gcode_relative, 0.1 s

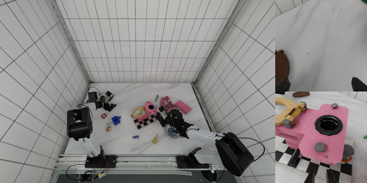R 289 -91 106, 61 61 -50, 70 -71 -2, 19. L 428 284 86, 57 -57 -59, -70 -71 0, 93. Camera -119 57 882, 64 1 -76, 0 -100 0

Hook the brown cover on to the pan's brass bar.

T1 G91 G1 X0.0 Y0.0 Z0.0 A0.0 B0.0 C0.0 S20.0
T2 G91 G1 X8.8 Y12.2 Z-6.6 A-0.7 B-0.2 C1.0 S93.4
